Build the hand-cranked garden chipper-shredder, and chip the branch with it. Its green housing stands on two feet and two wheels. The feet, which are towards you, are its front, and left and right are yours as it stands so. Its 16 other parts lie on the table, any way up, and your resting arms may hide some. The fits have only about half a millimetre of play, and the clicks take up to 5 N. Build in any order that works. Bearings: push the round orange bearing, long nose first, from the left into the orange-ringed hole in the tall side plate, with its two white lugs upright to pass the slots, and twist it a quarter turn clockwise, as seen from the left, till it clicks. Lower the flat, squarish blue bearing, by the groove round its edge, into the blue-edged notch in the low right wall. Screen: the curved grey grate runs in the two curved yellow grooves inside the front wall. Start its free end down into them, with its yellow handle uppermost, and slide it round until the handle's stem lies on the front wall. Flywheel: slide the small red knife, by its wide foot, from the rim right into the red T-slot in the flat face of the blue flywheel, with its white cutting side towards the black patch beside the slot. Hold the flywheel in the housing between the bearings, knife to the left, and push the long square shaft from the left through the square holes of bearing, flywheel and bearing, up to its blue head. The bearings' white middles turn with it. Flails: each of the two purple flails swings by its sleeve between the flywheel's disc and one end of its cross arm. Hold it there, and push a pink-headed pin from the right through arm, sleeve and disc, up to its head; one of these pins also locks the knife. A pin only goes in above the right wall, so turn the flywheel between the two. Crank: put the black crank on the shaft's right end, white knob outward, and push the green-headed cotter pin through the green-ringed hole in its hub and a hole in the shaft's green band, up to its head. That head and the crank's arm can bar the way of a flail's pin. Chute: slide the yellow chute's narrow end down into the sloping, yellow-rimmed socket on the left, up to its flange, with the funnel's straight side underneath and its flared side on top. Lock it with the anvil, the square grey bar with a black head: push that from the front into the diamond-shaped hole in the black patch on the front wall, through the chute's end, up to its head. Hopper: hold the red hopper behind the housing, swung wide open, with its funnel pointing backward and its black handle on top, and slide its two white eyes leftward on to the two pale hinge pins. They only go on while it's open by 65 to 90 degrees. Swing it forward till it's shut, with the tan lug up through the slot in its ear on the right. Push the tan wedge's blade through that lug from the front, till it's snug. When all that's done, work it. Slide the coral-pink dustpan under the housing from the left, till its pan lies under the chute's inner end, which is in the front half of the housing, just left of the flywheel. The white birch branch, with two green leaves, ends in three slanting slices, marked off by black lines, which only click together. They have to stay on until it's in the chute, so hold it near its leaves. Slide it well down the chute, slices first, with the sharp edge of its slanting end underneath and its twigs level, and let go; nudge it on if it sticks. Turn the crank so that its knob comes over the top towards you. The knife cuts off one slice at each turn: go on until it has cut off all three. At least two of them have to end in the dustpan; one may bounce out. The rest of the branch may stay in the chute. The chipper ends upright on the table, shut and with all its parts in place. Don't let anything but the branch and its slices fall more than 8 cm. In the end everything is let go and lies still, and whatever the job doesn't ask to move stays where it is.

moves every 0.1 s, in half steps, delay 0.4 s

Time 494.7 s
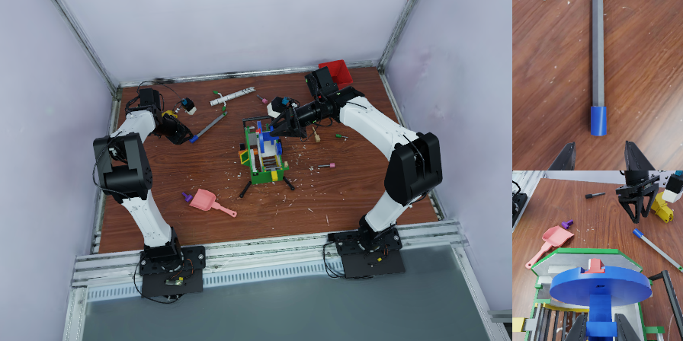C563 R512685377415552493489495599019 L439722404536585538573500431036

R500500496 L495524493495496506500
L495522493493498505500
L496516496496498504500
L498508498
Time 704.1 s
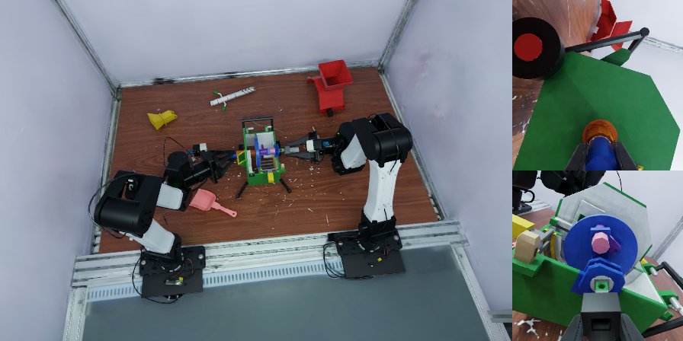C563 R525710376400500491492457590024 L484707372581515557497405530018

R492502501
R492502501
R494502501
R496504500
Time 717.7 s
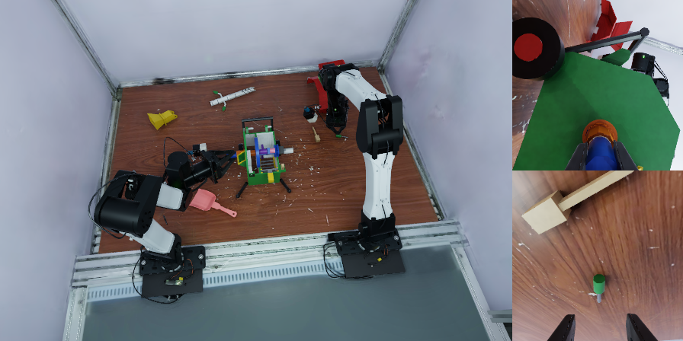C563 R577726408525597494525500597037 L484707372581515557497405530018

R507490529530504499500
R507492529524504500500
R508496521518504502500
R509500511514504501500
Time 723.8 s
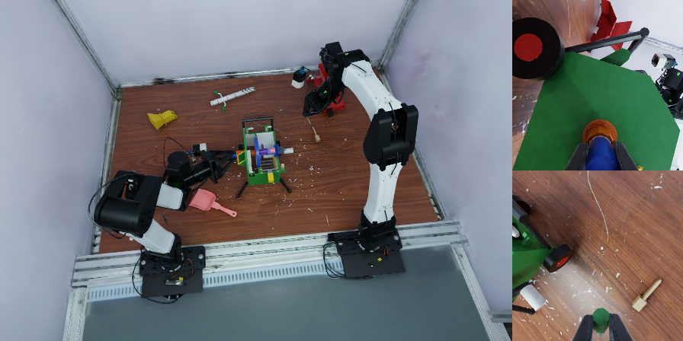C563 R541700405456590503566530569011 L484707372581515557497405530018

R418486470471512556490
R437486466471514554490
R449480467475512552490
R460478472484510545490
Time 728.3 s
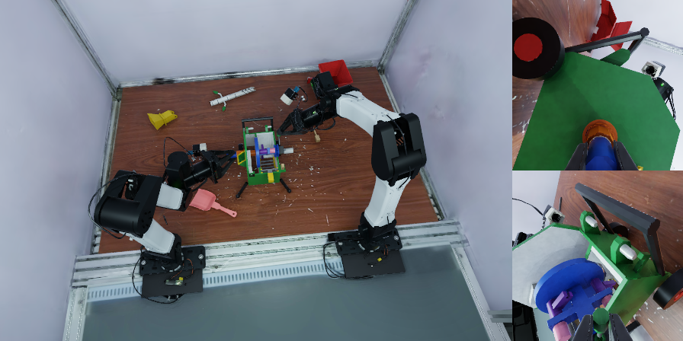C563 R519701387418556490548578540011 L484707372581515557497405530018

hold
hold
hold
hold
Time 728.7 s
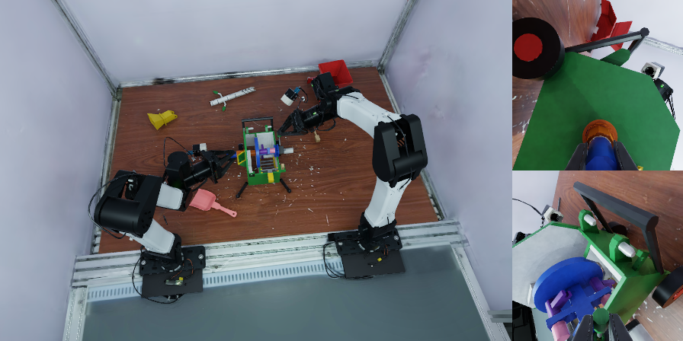C563 R519701386418556491549577540011 L484707372581515557497405530018

hold
R500500498
R500502496498500498490
R500502496
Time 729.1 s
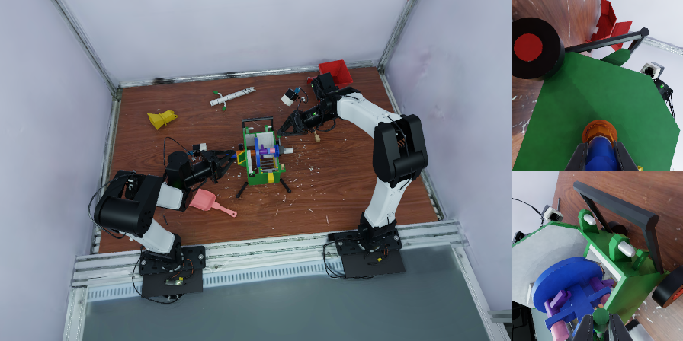C563 R519701386418556491549577541011 L484707372581515557497405530018

R502502496
R502502496
R503502494
R503502494
R503504494
R501502494
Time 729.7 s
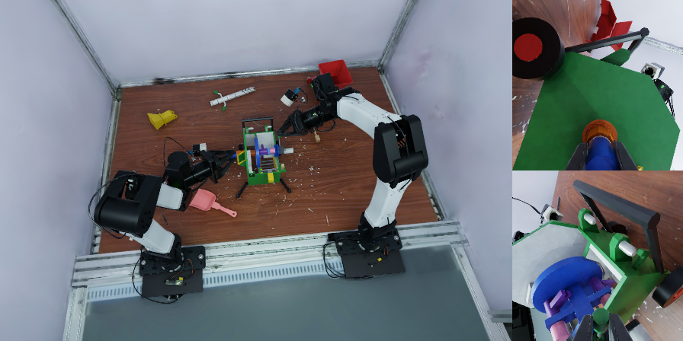C563 R519701386418557491549577541011 L484707372581515557497405530018

R501504494
R500502496
hold
R500502498
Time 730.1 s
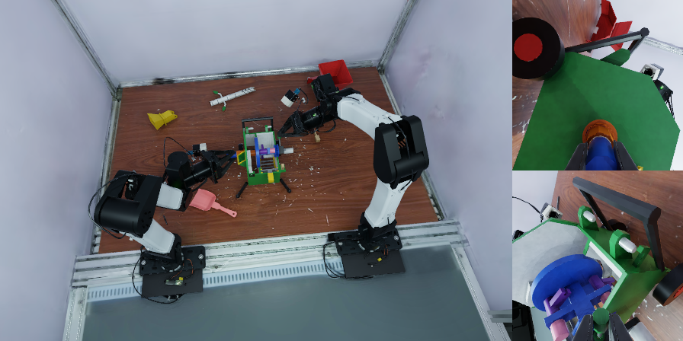C563 R520701385418557491549577540011 L484707372581515557497405530018

hold
R500502496
R500502496
R500502496
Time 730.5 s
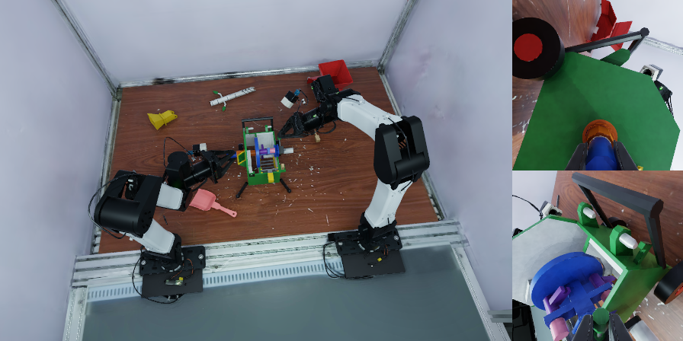C563 R520702384418557491549577540011 L484707372581515557497405530018

R501504494
R501504494
R501506492
R501506492
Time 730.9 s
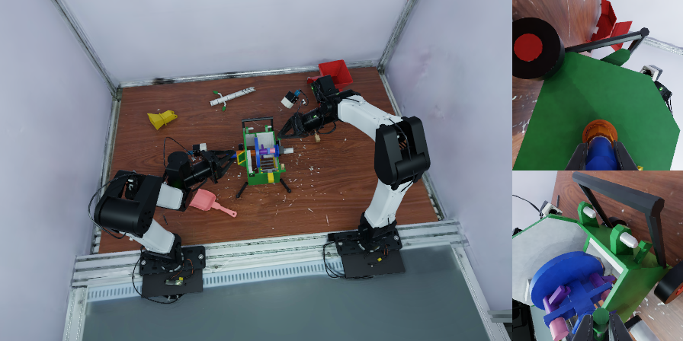C563 R520702384418557491549577541011 L484707372581515557497405530018

R501506492
R501506492
R501506492
R501506492
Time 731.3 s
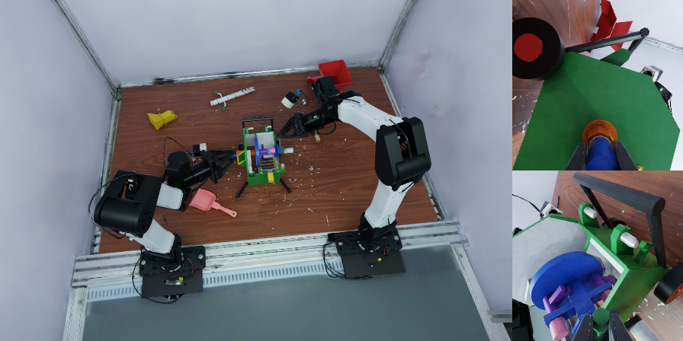C563 R520702384418557492549577541011 L484707372581515557497405530018

R501506492
R503504494
R502504496
hold
hold
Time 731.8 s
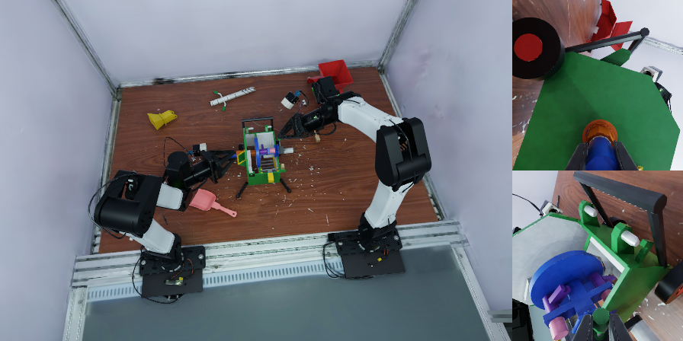C563 R520702384418557492549577541011 L484707372581515557497405530018

hold
hold
hold
hold
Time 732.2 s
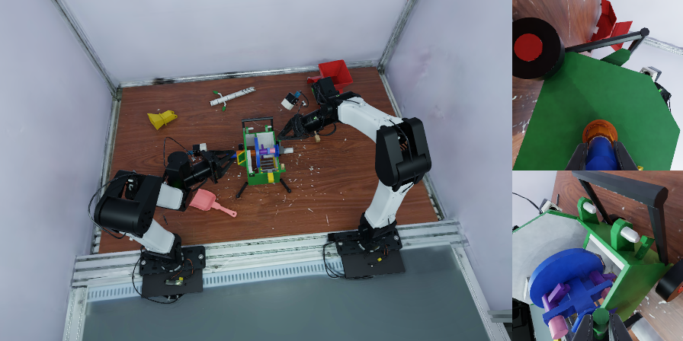C563 R520702383418557491549577540011 L484707372581515557497405530018

hold
R501504494502500500508
R501506490
R501506488
R501504492
R501504494502500500500
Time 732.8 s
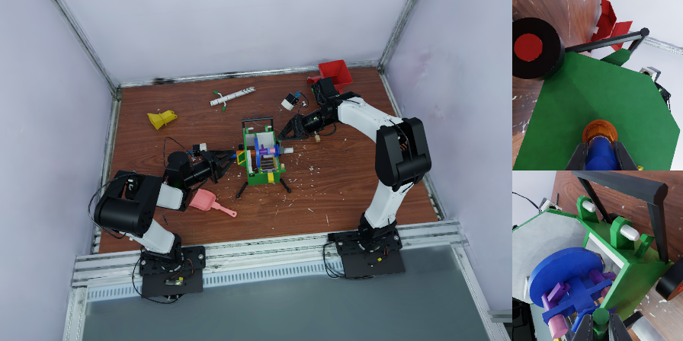C563 R520702383418557491549577540011 L484707372581515557497405530018

R501506490
R501508488496500498500
R501508488
R501508490
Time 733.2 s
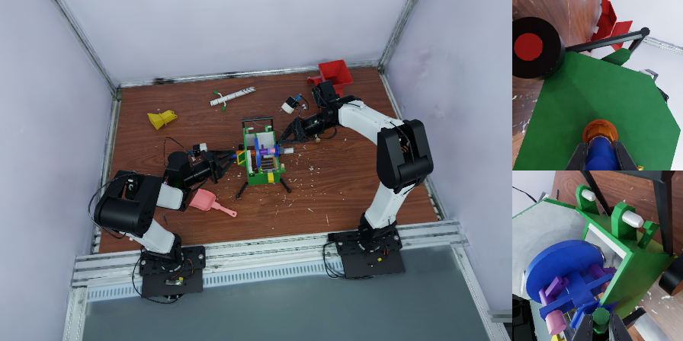C563 R520703380418557490549577540011 L484707372581515557497405530018

R501506492
R501506492
R501506494
R501506494
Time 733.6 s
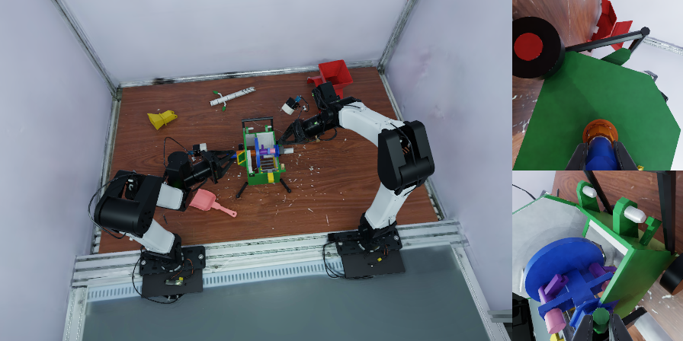C563 R520704379418557490549577541011 L484707372581515557497405530018

R501506494
R500504496
R500504498
R500504498
R500504498
R500504498
hold
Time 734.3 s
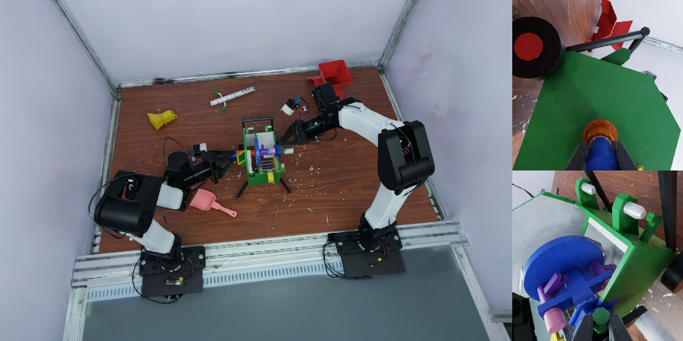C563 R520704379418557490549578540011 L484707372581515557497405530018

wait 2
R500502498500500500515 L500500500500500500517
R500502498500500500515 L500500500500500500517
R500498502502500500510 L500500500500500500515
R500494502 L500514496494500501500
R500494502 L501518494494502501500
R498494502 L499516494494502501500
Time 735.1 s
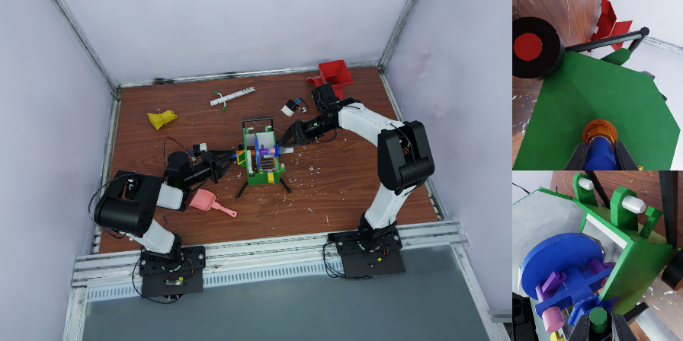C563 R520705378419558490550577539025 L484705373581513557496404527033

R498494502 L498516496494500501500
R500494502 L501516494494502501500
R498494502 L501516494494502501500
R498494502 L501516494494502501500
R500494502 L501514494494502501500
R500494502 L501514494494502501500
R498494502 L501514494
R498494502 L500512496
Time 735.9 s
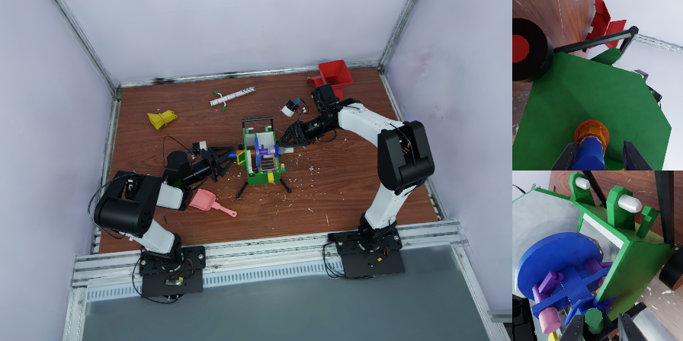C563 R520705378419558490550577539025 L484705373581512557496404527033

R500496502 L500510498
R500496502 L500504500
R498496502
R498496502
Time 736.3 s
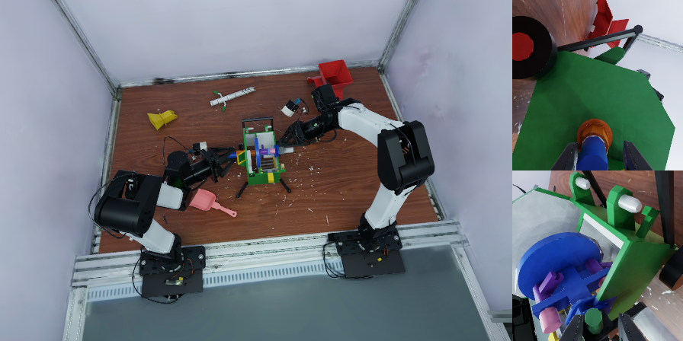C563 R520705378419558490550577539025 L484706372582514556496404529033

R500496502
R498496502
R498496502
R516484505502502504500 L492498497
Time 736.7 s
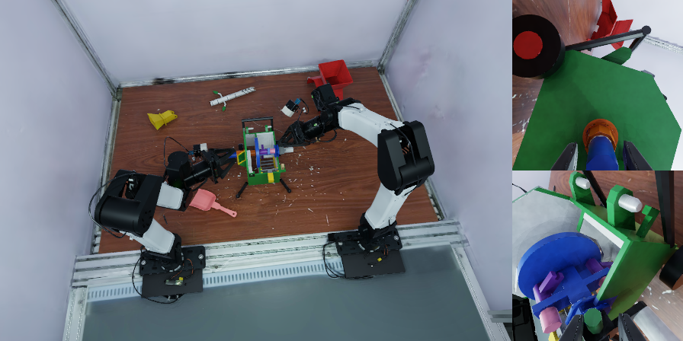C563 R520705378419558490550577539025 L484707372582515556497405530033

R533472511 L483498492
R551458509505502507500 L475498488
R564450508509504509500 L473492484
R562454484519506516500 L476486480
R554458459524506522500 L478486478
R543472448524506522500 L482490480502500500500
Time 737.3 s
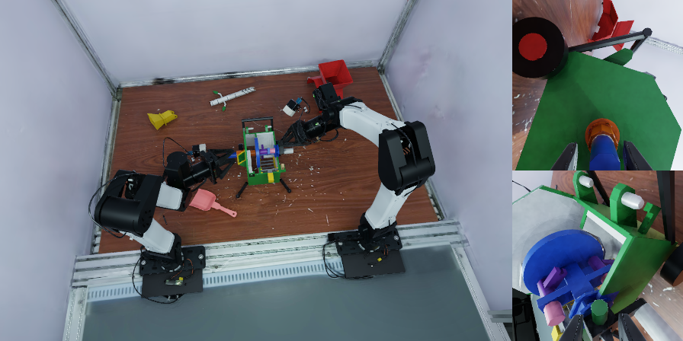C563 R523703379418557489550578538025 L482708371581516556497405531033

R532478459524506522500 L486494483
R517488488521504516500 L485494487500496504500
R508498505513504509500 L481494488499492508500
R503502514510502505500 L471494487497486514500
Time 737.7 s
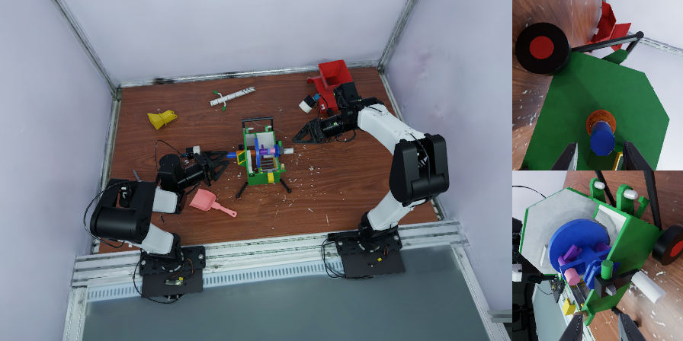C563 R533695373414551497545579543025 L478707369581515557496405530033

R503506512506502503500 L461500488494478520500
R503508510 L448510497490470527500
R505508509 L443522505483466533500
R505508509 L436530520478466540500
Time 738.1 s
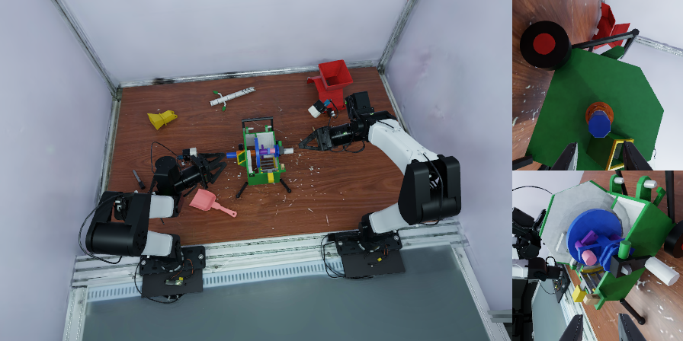C563 R535693370411545502541578548025 L476704367580516558498404528033

R503506506 L431526534478466544500
R500504504 L428522546478468548500
R500504502 L427524548477470550500
R500504500 L427526556477476550500
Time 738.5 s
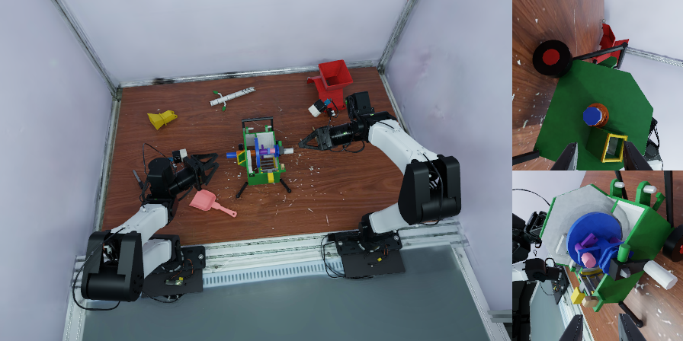C563 R535693371411545503540577549025 L469704366569527568507405531033

R500504500 L426526560475478552500
L426524564475484554500
L428516566477488554500
L428516568477490554500
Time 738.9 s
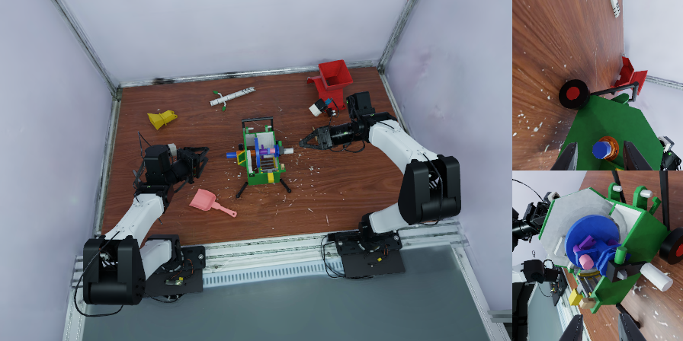C563 R535693371410544504540577550025 L461705373554544572520410540033

L426518566475494554500
L428518562473496554500
L426516562471498554500
L429516556469502551500
